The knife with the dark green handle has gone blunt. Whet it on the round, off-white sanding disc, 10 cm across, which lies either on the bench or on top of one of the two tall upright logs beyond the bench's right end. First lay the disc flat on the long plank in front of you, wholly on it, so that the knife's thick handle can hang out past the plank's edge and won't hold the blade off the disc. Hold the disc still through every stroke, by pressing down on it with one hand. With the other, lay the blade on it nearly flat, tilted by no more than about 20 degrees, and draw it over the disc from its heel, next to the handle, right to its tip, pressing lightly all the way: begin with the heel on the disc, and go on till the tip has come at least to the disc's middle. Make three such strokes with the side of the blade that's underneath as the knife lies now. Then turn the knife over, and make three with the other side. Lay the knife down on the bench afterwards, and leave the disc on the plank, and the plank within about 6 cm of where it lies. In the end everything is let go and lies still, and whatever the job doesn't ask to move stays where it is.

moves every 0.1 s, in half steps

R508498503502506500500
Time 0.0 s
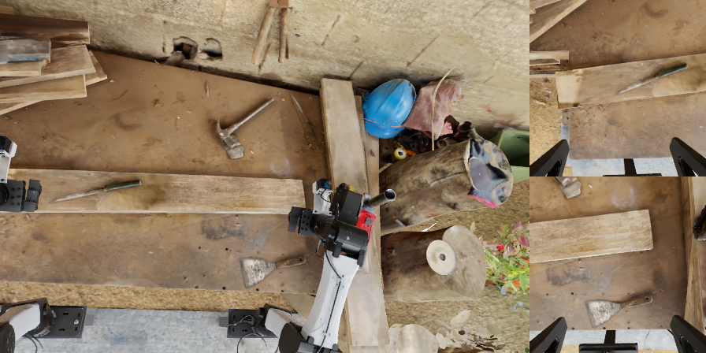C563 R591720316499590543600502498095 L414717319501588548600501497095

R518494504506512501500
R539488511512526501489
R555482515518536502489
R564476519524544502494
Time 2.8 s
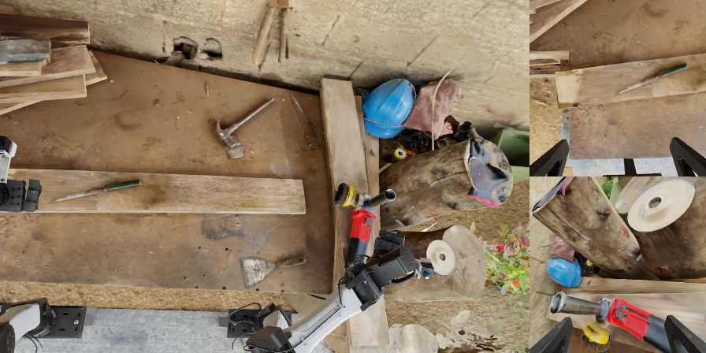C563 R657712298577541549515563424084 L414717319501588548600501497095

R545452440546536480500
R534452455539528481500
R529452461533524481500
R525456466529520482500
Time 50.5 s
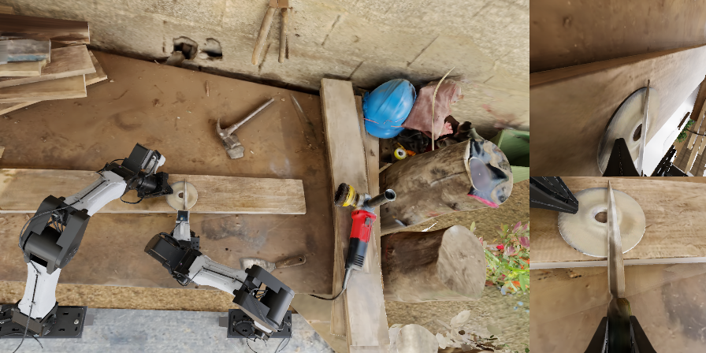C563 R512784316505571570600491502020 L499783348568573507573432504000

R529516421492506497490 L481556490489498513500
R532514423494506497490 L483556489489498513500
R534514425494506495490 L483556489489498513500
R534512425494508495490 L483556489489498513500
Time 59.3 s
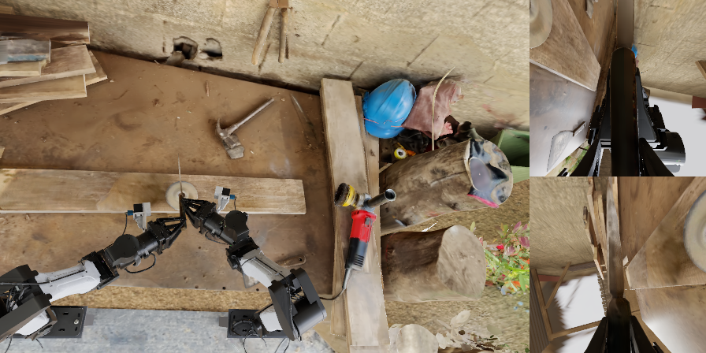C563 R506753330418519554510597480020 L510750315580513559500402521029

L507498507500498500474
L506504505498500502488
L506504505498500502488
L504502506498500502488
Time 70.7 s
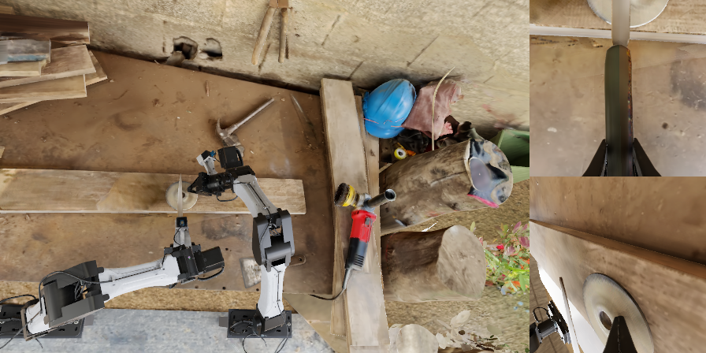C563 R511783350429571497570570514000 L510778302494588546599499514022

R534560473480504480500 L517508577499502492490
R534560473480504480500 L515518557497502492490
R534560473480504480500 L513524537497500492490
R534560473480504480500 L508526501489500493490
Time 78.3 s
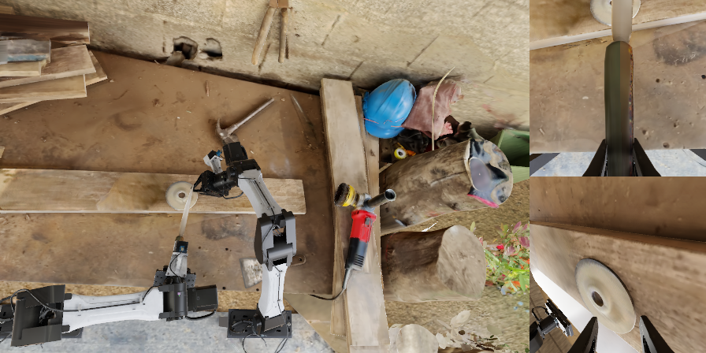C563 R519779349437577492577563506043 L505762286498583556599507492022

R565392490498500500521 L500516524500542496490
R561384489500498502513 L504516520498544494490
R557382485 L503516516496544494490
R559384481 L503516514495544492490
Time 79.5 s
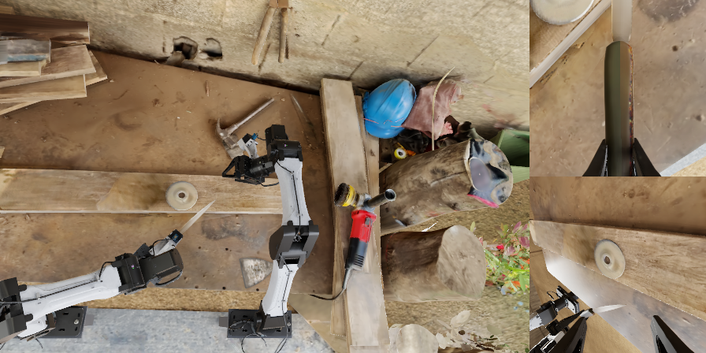C563 R540751353438578496578562509059 L494774295519590540577512437022

R500488480490500503500 L504502506486568497490
R498488482492500505500 L502502504486568497490
R499486486494500504500 L502502504486568497490
R499486490 L498504502484568497490
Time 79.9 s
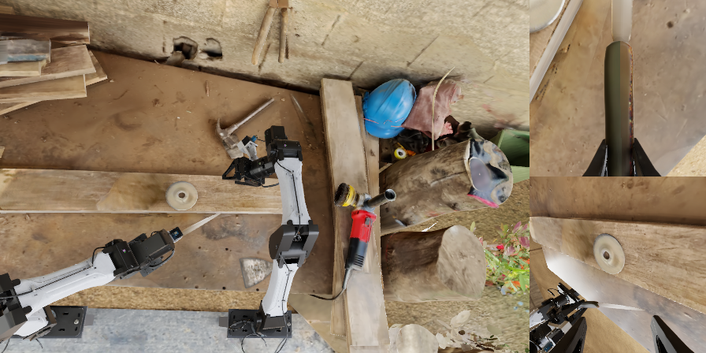C563 R541751351438578492578563507059 L490776298522594527558510419022

R498486494 L500508502484566497490
R498488498 L504510504484562497490
R496490500 L514516501488550495490
R498494500 L520518496491536493490
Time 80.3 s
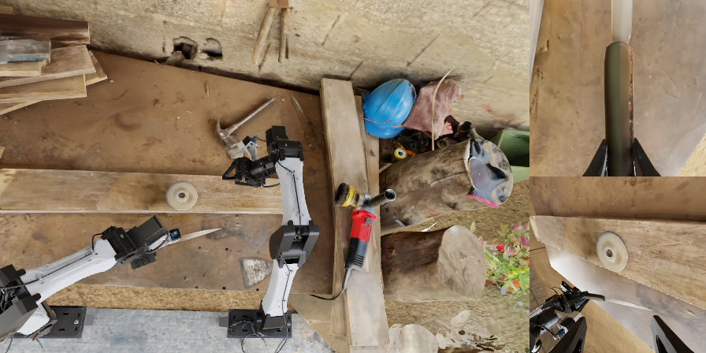C563 R540750350437577492577564506059 L486780299521597515538506408022

R498496502 L524516496495526490490
L524512498495518488490
L524510500497514488490
L524510502497510486490
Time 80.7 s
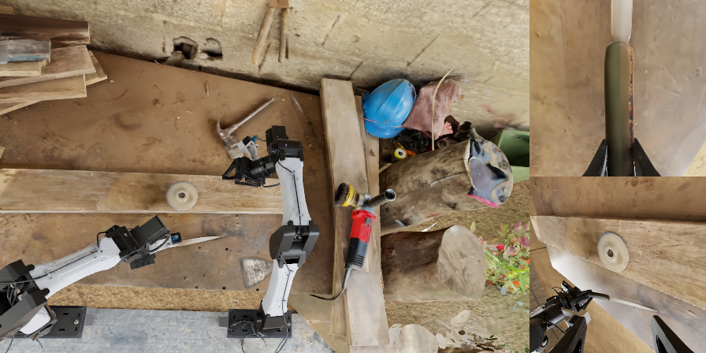C563 R540750350436577492576564506059 L486782298519598512532505405022

L526512502497508486490
L524516500497506488490
L520514498495506488490
L516512497495506490490
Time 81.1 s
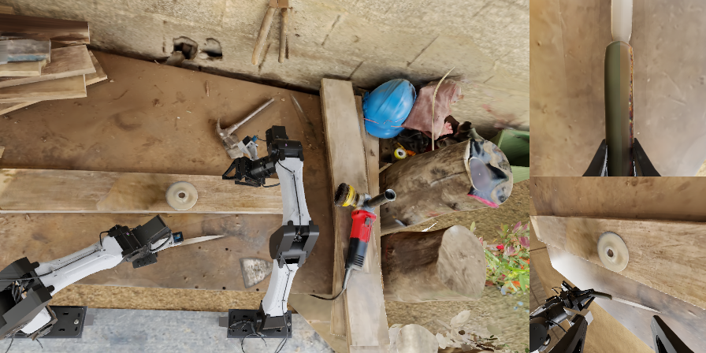C563 R540750350436577492576564506059 L488784300520597512531506405022

L514508495495506490490
L511506493495506490490
L511506493495506490490
L509508491495506490490
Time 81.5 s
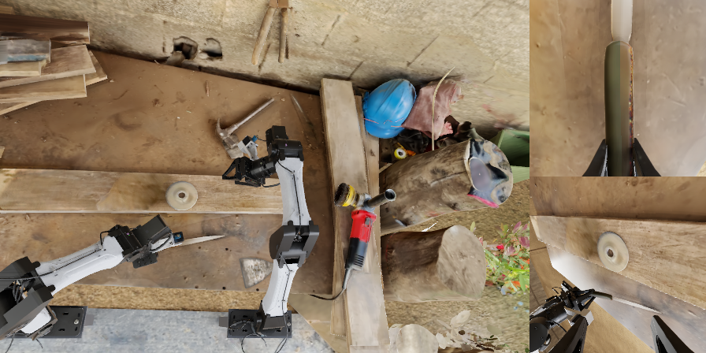C563 R540750350436577492576564506059 L488784299521597512530505405022

L509506493495506492490
L508504495495504492490
L506500499
L504500500
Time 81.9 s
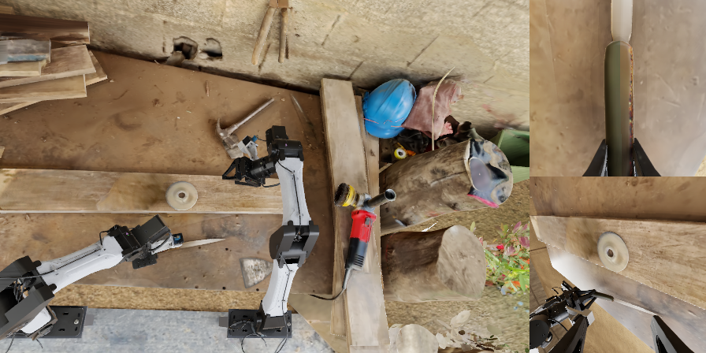C563 R540750350436577492576564506059 L488785298524597509529502404022

L504498502
L502498502
L502498504
hold
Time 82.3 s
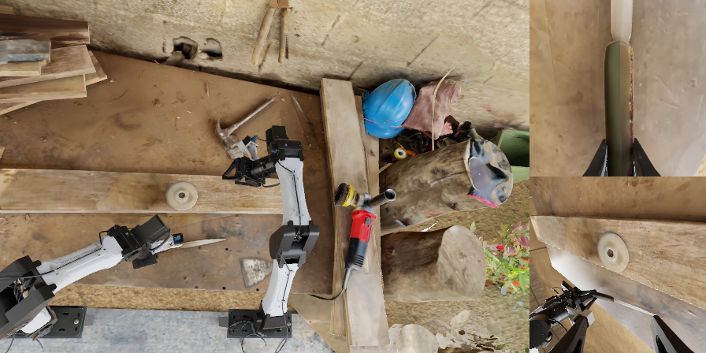C563 R540750350436577492576564506059 L489785298525596509528501404022

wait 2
L500502500
L500506500
L500510500
L498514500
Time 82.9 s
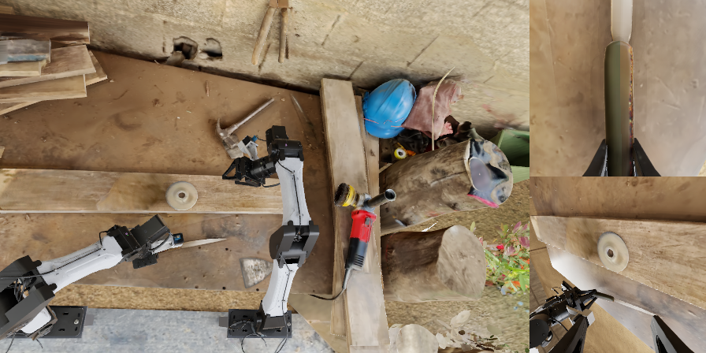C563 R540750350436577492576564506059 L489786299525596509528502404022

L500518500
L500518500
L498520500
L496522498
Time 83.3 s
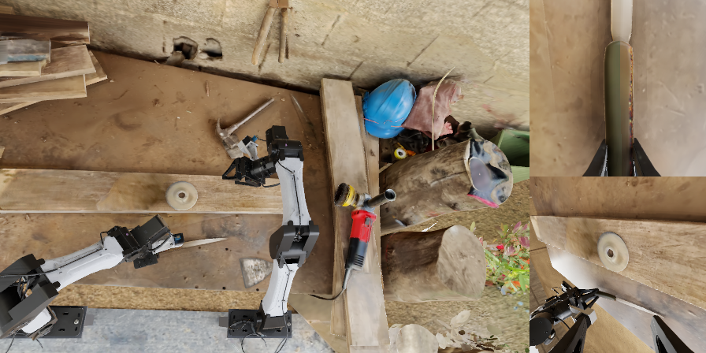C563 R540750350436577492576564506059 L490787299527596510528502404022

L494522497
L490522495499498506490
L487520493499498508490
L485516491497498508490
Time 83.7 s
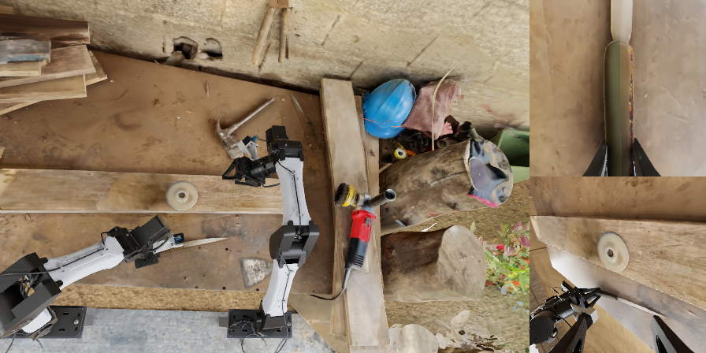C563 R540750350436577492576564506059 L491788300528595511528502404022

L485516491497498508490
L485514491497500508490
L485514491497500508490
L485514491497498508490
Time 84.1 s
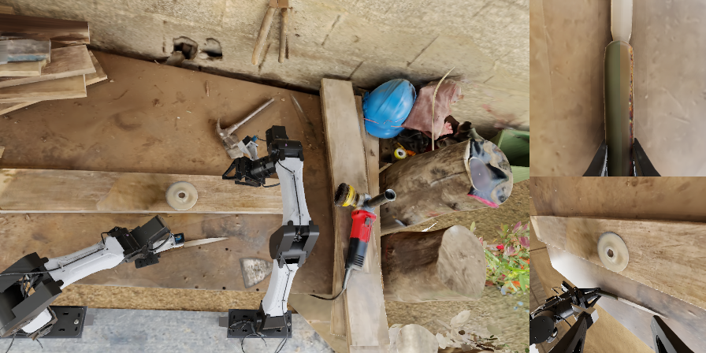C563 R540750350436577492576564506059 L491789300529595511528503404022

L485514491497498508490
L485512491497498508490
L500500500500500500490
L500500500
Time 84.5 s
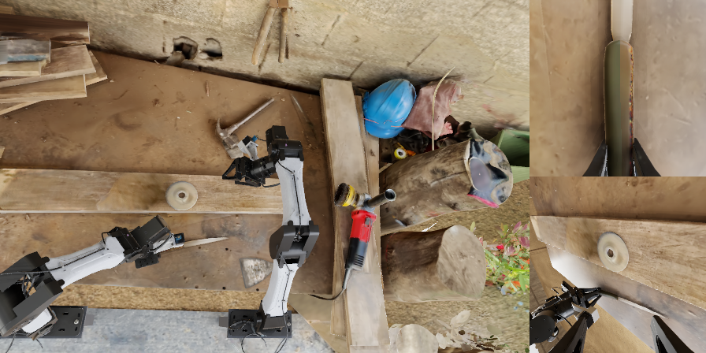C563 R540750350436577492576564506059 L491789300529595511528502404022

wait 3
L500498500500500502490
L500500500498500504514
L500498500498500504507
L502496502498500504500
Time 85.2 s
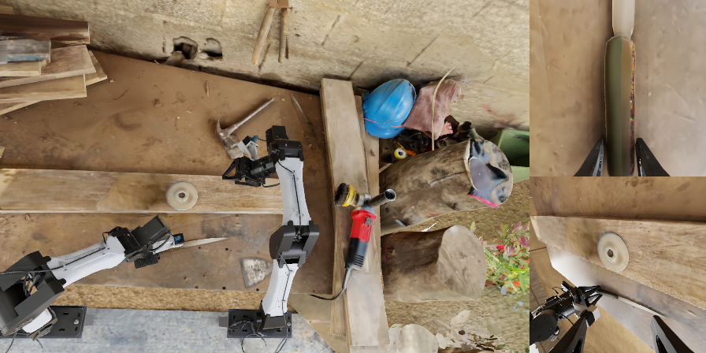C563 R540750350436577492576564506059 L490790300526596510529503404030

L504494504
L508488505500500502521
L508482505500500500521
L508462503500500498511
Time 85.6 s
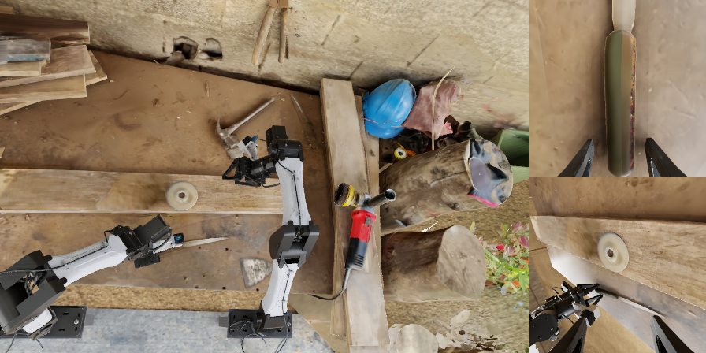C563 R540750350436577492576564506059 L489790300523597509529502404049

L510444505
L513412507503500494500
L515386509505500492500
L513362507507500491500
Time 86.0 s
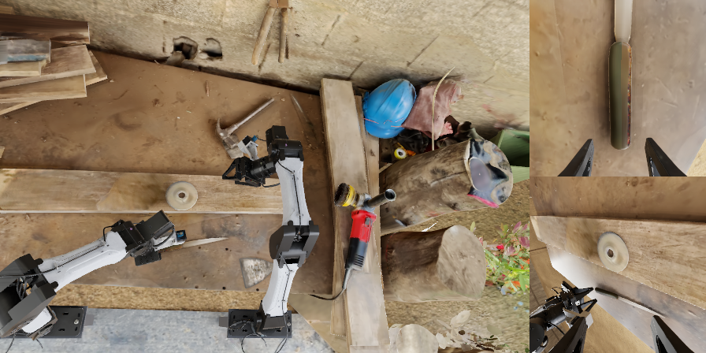C563 R540750350436577492576564506059 L490779300522597508529501404049

L508354503505500492500
L502378498
L495404492
L493444489
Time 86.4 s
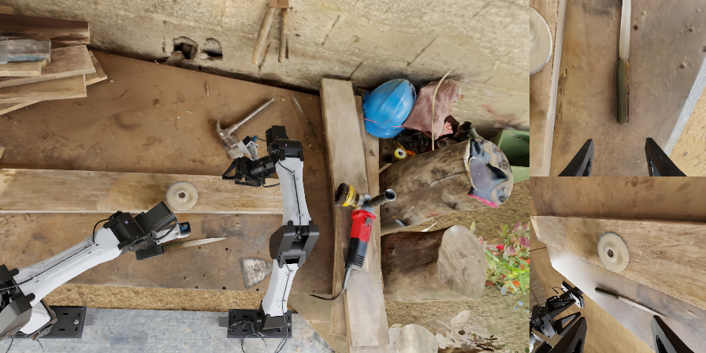C563 R540750350436577492576564506059 L491763301523597509529502404049

L495466490
L502472496
L508472501505500492500
L510470505507500491500
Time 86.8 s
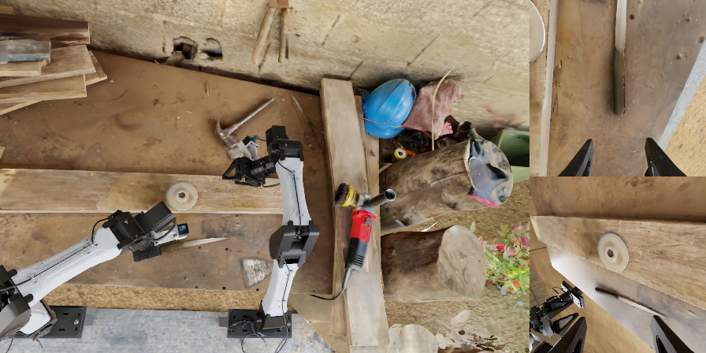C563 R540750350436577492576564506059 L489762300521598507529501404049

L513472507507500489500
L510480505505500492500
L508490503
L506498501
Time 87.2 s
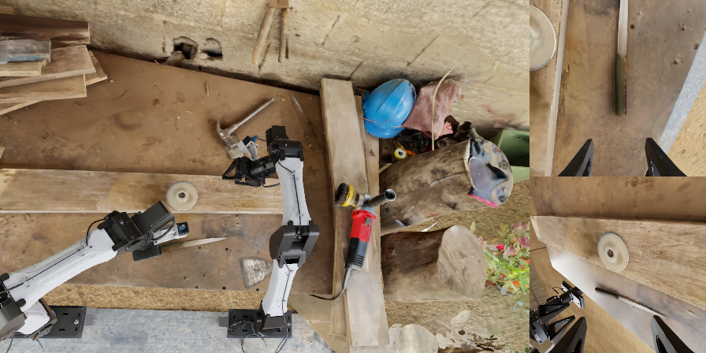C563 R540750350436577492576564506059 L490759300524597510529502404049

L506500501
L504502500
L504502500
L504502500
L502504500
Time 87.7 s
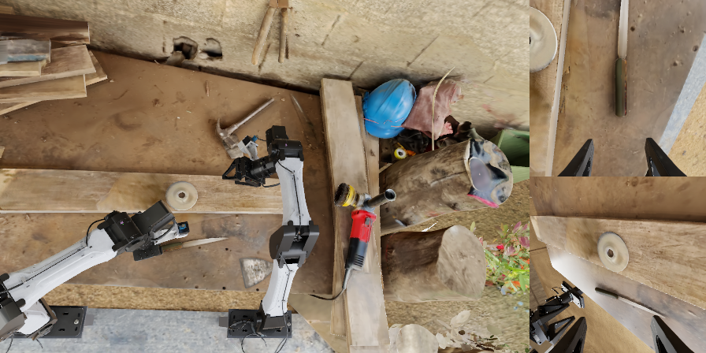C563 R540750350436577492576564506059 L490759300524596510529502404049

hold
hold
hold
L500504498
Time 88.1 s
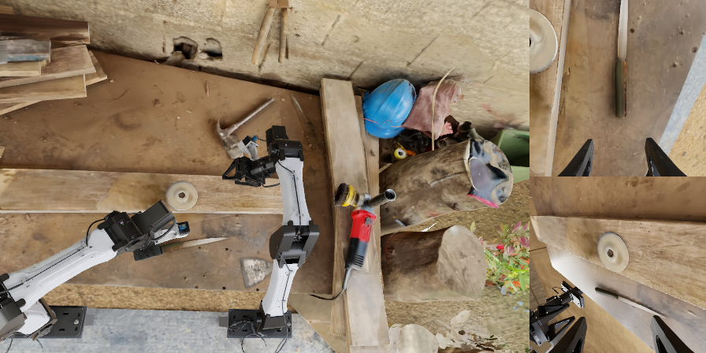C563 R540750350436577492576564506059 L491759300525596510529502404049

hold
L498504498
L498504500
L498504500
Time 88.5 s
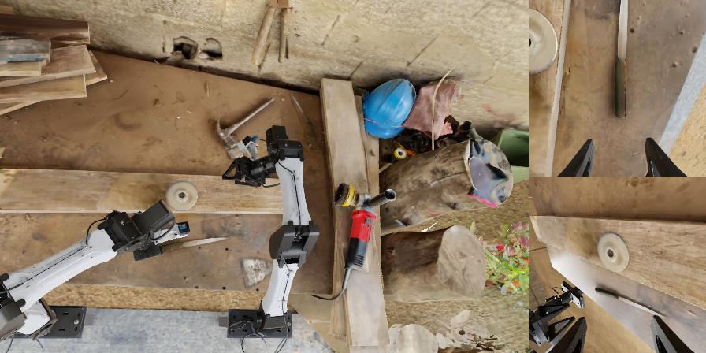C563 R540750350436577492576564506059 L491759300525596510529502404049

hold
hold
hold
hold
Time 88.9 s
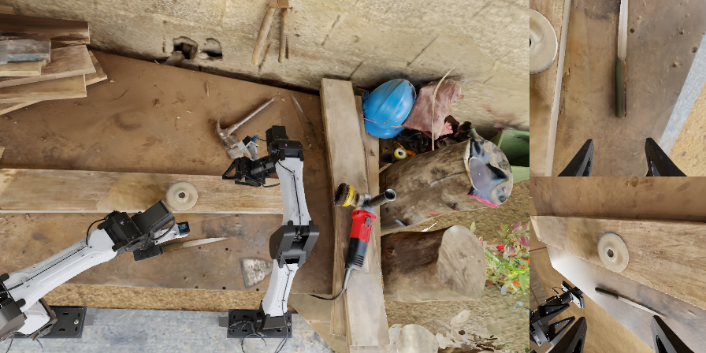C563 R540750350436577492576564506059 L491759300525596510529502404049

hold
hold
hold
hold
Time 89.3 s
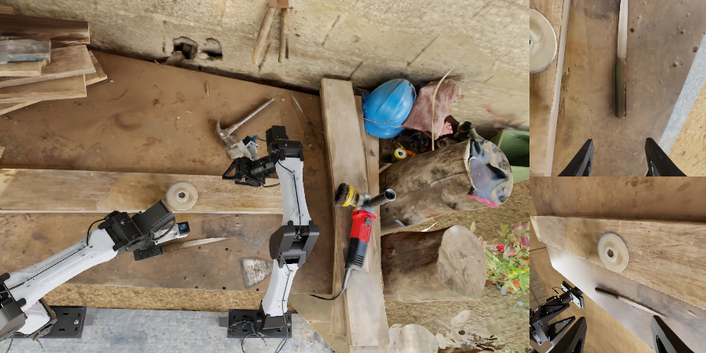C563 R540750350436577492576564506059 L491759300525596510529502404049

done
